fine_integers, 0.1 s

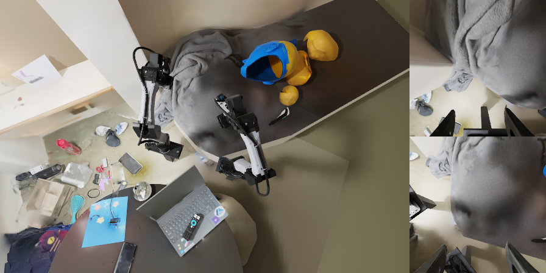R 172 -80 287, 41 40 -82, 77 -63 8, 67. L 276 273 258, 44 1 -90, 0 -100 -1, 56. Camera -290 -124 1223, 33 10 -94, 30 -95 0
17160,-7963,28662,-25435,-12393,-8494,6691,27610,27295,25847,-30511,-30,-7158,5580

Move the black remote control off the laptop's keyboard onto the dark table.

14637,-6317,28890,-24276,-13832,-8454,6734,27610,27295,25848,-30510,-29,-7159,5534
